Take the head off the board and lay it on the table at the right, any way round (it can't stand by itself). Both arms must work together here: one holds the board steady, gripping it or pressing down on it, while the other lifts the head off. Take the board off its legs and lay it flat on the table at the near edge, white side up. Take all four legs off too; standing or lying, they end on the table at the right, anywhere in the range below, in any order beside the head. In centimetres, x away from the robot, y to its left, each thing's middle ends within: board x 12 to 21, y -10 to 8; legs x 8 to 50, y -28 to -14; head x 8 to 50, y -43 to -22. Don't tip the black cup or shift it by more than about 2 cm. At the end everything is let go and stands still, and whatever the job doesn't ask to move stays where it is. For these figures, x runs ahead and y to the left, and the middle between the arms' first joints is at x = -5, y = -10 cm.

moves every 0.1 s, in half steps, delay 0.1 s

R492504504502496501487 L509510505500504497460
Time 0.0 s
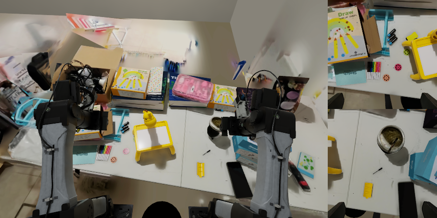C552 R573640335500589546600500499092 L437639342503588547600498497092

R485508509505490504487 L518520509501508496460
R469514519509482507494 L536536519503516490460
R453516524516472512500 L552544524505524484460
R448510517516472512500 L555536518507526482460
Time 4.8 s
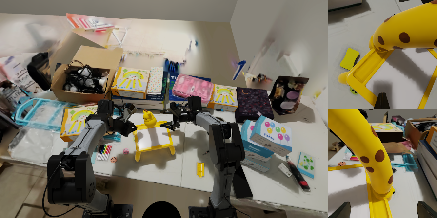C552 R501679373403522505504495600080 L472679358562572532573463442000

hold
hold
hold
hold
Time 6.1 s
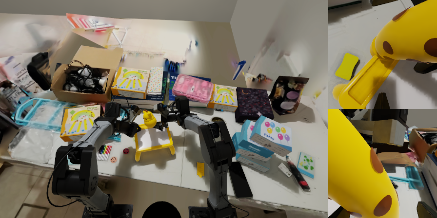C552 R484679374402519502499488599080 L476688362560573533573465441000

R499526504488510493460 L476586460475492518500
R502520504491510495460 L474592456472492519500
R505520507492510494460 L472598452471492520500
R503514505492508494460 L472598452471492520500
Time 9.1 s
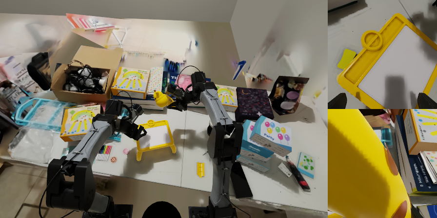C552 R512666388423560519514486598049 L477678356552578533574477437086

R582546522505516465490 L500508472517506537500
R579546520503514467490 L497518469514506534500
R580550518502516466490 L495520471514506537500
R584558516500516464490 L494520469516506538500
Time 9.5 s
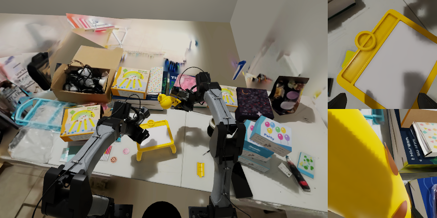C552 R523671392435572526519481596049 L480677353542583538573494432086

R580560512498516468490 L494518472515506535500
R584560513499516466490 L491518473515504535500
R587562513497516465490 L491518473516504538500
R582558512498516468490 L493518474515504535500
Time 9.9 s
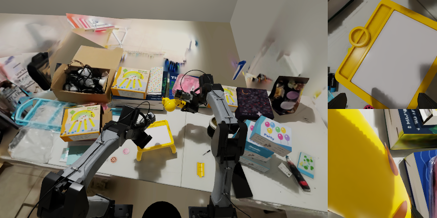C552 R533679394450581531523478595049 L482679349530586542569511428086

R584560513497516465490 L489516476517504537500
R588562512499518463490 L487516474518502538500
R584558511497516465490 L489516476517502537500
R586560507496518463490 L488514477521502535500
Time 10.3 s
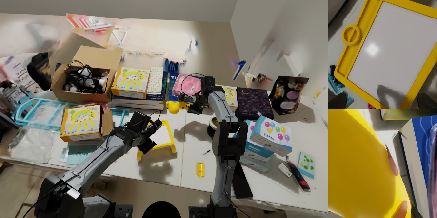C552 R544687397467588534527474593049 L485680345518587547562527426086

R591560508496518463490 L488514477524500534500
R585554506496516466490 L485512478523500532500
R579560504496520461490 L486510476528498532500
R574566503497522456490 L487512474534498535500
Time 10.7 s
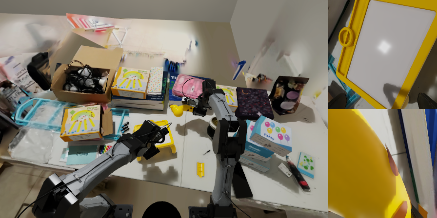C552 R555695399485592536529470591049 L487681341508583555552543427086

R558568498496524453490 L491512470540498537500
R543568491495526452490 L485510470541498538500
R524552489494522459490 L483506473544496538500
R516538490495518468490 L482502475545496536500
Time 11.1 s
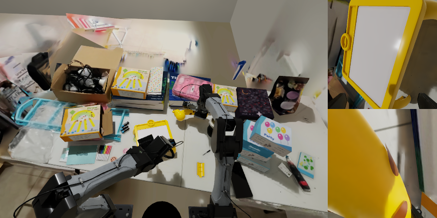C552 R562704400508593535531464588049 L491683336499573568538563433086

R521520493499514479490 L483504476547494537500
R523508493500510487490 L484508475547494537500
R521504493499508492490 L485512478547494537500
R515504494499506494490 L482510481548496536500
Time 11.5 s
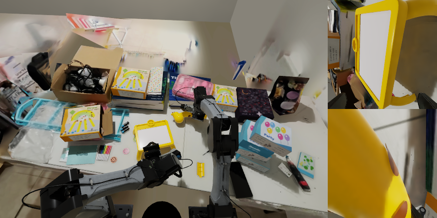C552 R562707400518592534531462587049 L494684330491557582523581446086

R512504494499504494490 L479516491547496530500
R511504493 L473520499543496527500
R509504495 L469518501532496523500
R507502498 L468516502524496524500
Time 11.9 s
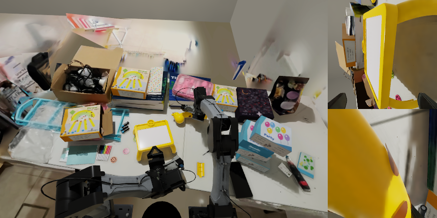C552 R563708399520592533532462587049 L496688329487538592514592464086

R504498501 L470516502521498522500
L470520502517498521500
L467522499515498522500
L470518499511498522500
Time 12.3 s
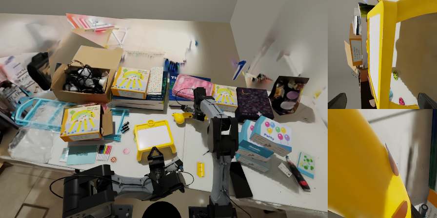C552 R564708399521592533532462587049 L495689330486529595512595473086

L468518498511498522500
L470516499509498520500
L468516498507498521500
L470512496505496519500
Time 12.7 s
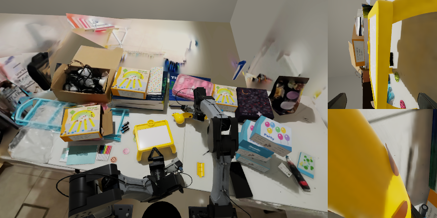C552 R564708399521592533532462587049 L495691331486524596509597477086

L471508495503496515500
L473508496504496511500
L474506497504496508500
L474506497504496508500
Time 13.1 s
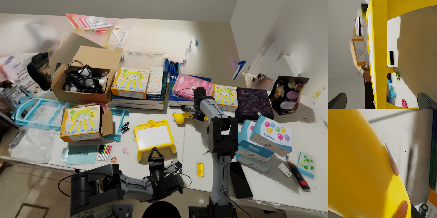C552 R564708399521592533532462587049 L495692331486523596506597477086

L480506497504496508500
L487502497
L493502499
L496502499
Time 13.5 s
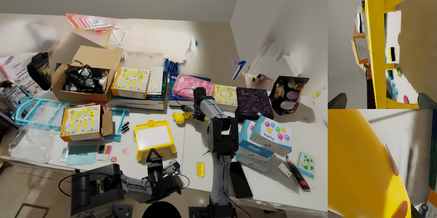C552 R564708399521592533532462587049 L492692330483521596502598479086

hold
hold
hold
R500498500500500500517 L501500508
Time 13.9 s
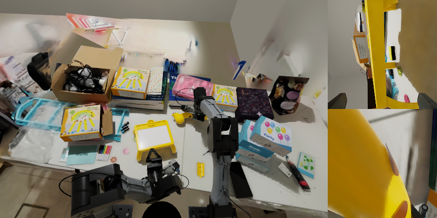C552 R564708399521592533532462587049 L492692330483521596502598479086

R500496500500500500517 L500500516498498499500
R500496500500500500515 L501502534498496503500
R500496500 L500504551495492506500
R497486495 L498506560494494511500
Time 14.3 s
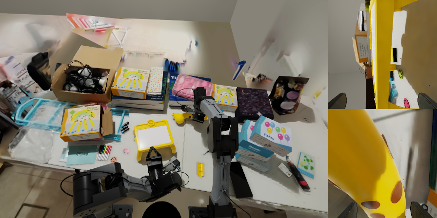C552 R564708399521592533532462587065 L492692334481519596507598482086

R495476491 L503504567493498509500
R491448485501502506490 L504500565493504509500
R489418481501504508490 L505500561493506512500
R489420494507504508494 L512500540493510512500
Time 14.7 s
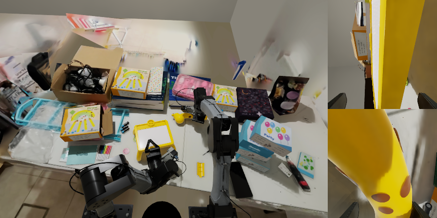C552 R564707396522593529533465588058 L489692343475519595509598483086

R485404509512510517500 L512500530494510513460
R485398506509514527500 L514492527497510507460
R485408506509514527500 L511492524498506506460
R479410504511518534500 L511488522501506506460
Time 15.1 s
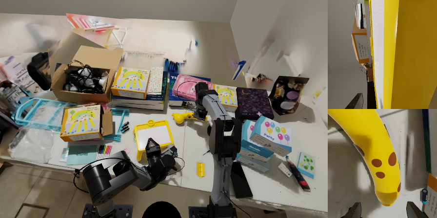C552 R562696394517595527539469587055 L489692348476519595505598482041

R477414487507524539500 L511482522503506505465
R470418476507526546500 L508480522503506505485
R463418473508530550500 L507494516498508506489
R459420468507530552500 L507492516496508505489
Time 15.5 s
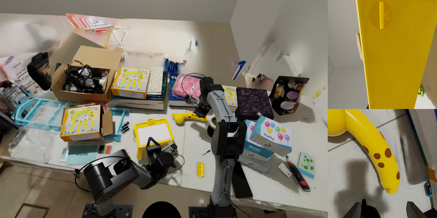C552 R560687391504597526553476581055 L489688350475515596504599486012

R457430458503530554500 L507492513495508503489
R458442451498528554500 L509480515493508502490
R457448448495528555500 L507470516493506502490
R457446448496528556500 L510444516496508499490
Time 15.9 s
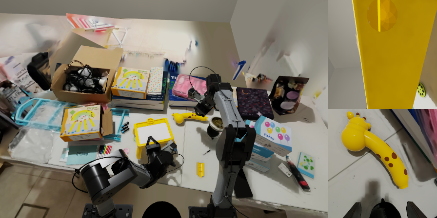C552 R555677385486595529570488571055 L488687351475516595504599484012

R456444447496530556500 L512428514495508496490
R455440451496530556500 L511416519493512487490
R455438454498528557500 L511408524492516475490
R455440454496528556500 L512410530490522461490
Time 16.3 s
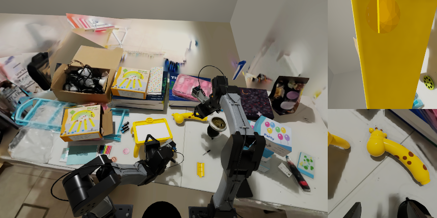C552 R550670377469590531580508559055 L486683351476524594497597474012

R456442452496528556500 L517408537490526448490
R456440452496528556500 L521408537488528442490
R458440451496528556500 L524410537485530442490
R458440451493528556500 L528410535483534441490
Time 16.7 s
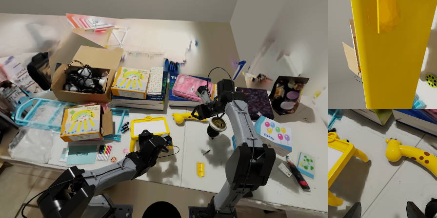C552 R545663370453580537584528546055 L482677354487540591507592461012

R458442451492526558500 L529408534485534439490
R459442449491526557500 L531406532486536440490
R462444449491526557500 L533404529486538440490
R462444449491526557500 L533404529488538442490
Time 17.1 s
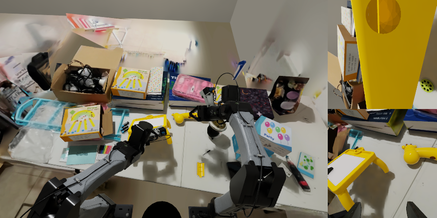C552 R539655363441567546581548534055 L480674358504556583521580444012

R463446447488526557500 L534402525488540442490
R463448444485526557500 L534402525489540443490
R461452446483524556500 L534410525488540444490
R463454447482524557500 L534422522486542448490
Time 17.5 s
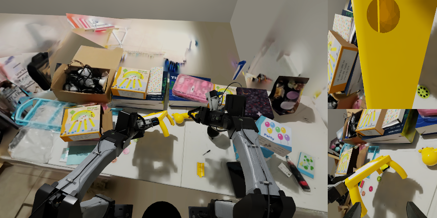C552 R535646357435550557571566523055 L478668362525564573531566431012

R459458449482522557500 L532426521484544449490
R453474465479522555500 L531424519486544448490
R450488486479522552500 L529420521490544448490
R458508508476520542500 L529422518493544448490
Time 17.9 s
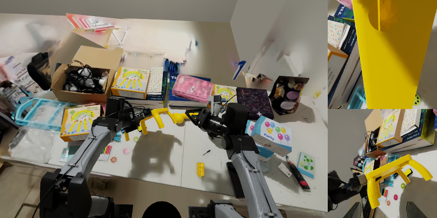C552 R528637350430530565553583518055 L476667366546568557536544418012

R471522520475518531500 L526422518493544448490
R488522518479514519500 L523426519493544448490
R496518515485510509500 L521424519496544448490
R500518510489506504500 L519426518498542448490
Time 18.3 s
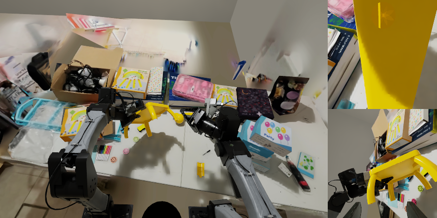C552 R524636351431524568540591509055 L476666369565566538532521408012

R498516509493504502500 L519426518504538450490
R497516507 L517424517511532455490
R496516505 L515426517512528456490
R498512503 L512428517511526458490
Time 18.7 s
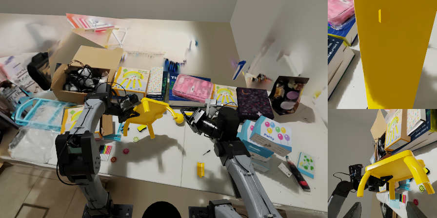C552 R524637352432525569539592506055 L475665371579558521523504403012

R498508503 L509432520512524459490
R499504502 L508436522517520463490
L508434522520516465490
L509434517521510471490
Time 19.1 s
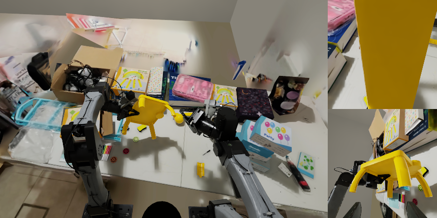C552 R523639352432526569539592504055 L475665372586550510515494401012

L510436516523506475490
L508440512522504476490
L508442512517502478490
L508442512517502478490
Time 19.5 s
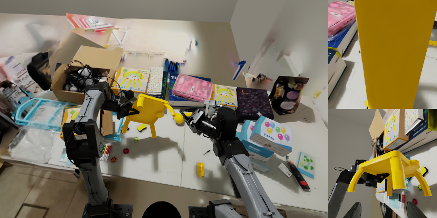C552 R523639352432526569539592504055 L475663373588547508511496401012

L508450509513502480490
L507462503508502483490
L506476502506500487490
L504486501502500491490
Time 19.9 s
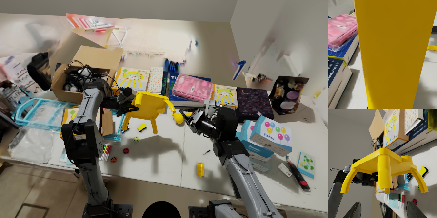C552 R523639352432526569539592504055 L476658374590541510510502401012

L503494500
hold
hold
hold
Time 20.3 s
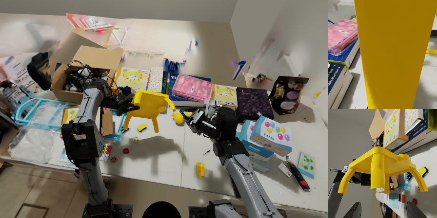C552 R523639352432526569539592504055 L476656374592538511510502401012

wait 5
R495498506501498498500
R490496512
R478494528
R466486539505498497500
R457480550507500498500
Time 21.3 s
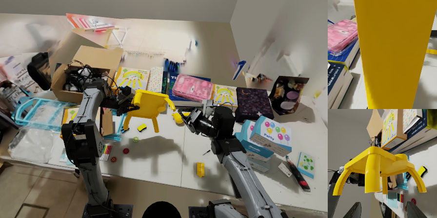C552 R521642355431528567540592503055 L476656374592538511510502401012

R455476553507500498500
R457480550507502498500
R461484548506504499500
R471482536506504502500
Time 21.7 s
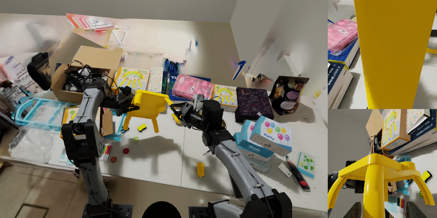C552 R513643362431529566542591505055 L476656374592539511510502401012

R480478528505504504500
R491474518503504502460
R493470512505502504460
R498474512503502502465
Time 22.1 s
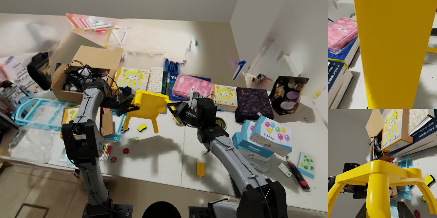C552 R510644365431528566542590506030 L476657374591540510510502401012

R501480511502504504476 L503494500
R498480506502500504477 L500494500498498496490
R496480502502498504477 L497494500497498495490
R488480490501492506490 L491496505494494495490
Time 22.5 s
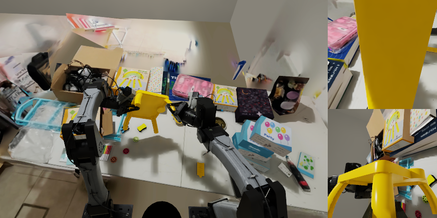C552 R509643366431528566542591506024 L476657374591540510511502401012

R479480478501484506490 L485500509491490495490
R471480466499478507490 L479502514485488493490
R462480452498470509490 L472504516481484492490
R453480437497464510490 L465506521476480491490
R446478423496456512490 L460508524473476492490
R445482402497454510490 L456508526471474492490
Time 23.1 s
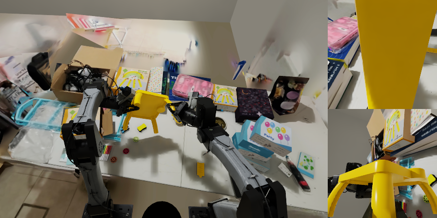C552 R509643365430528566541591506024 L475657374591540511511501401012

R446486382497450510490 L453510527469474491490
R456508373502450501490 L456510526469474491490
R465528367508450493490 L457510525471476492490
R473550386515450484490 L469506519476482491490
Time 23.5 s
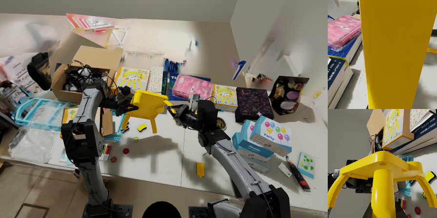C552 R508644358427528562542591508024 L472658376591539513516496401012

R504564444524470476490 L504498501494498498490
R513558474523484478490 L517492495504506501490
R522556485527488476490 L523490490510510503490
R530558491531492471490 L524490489516512505490
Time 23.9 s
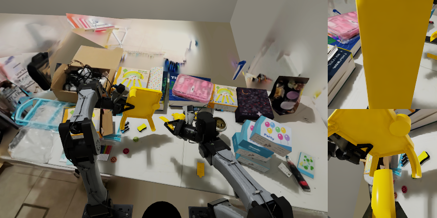C552 R507655348421533552549585520024 L469659377592537516521489403011

R527552491527492476490 L524490489516512505490
R529556495530494473490 L524488486518512507490
R532560498531496471490 L522486485521512506490
R531558497524498473490 L520486485518512507490
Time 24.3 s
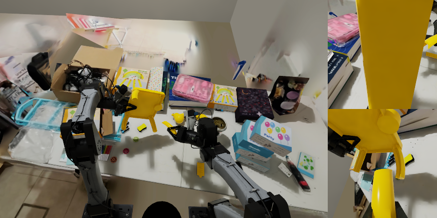C552 R511665348424536555559574532024 L472659377592537513517492402011

R534566499524498470490 L518484484516510505490
R536572503528498468490 L516484487516510505490
R533568501522498472490 L513484487516508505490
R532576498521498471490 L512484489513506506490
